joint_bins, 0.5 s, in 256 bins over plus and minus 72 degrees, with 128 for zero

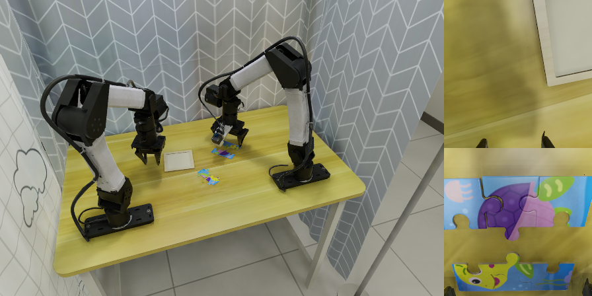R joints 35 104 64 -49 1 -98, 259 -131 23, 2 1 -100, 73 69 2, 91. L joints -36 82 51 -61 0 -15, 176 181 66, -2 1 -100, -37 -93 -1, 38. Camera -637 188 752, 74 -24 -63, -31 -95 0

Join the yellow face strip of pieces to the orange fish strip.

128 129 126 130 128 128 255 128 128 128 128 128 128 102
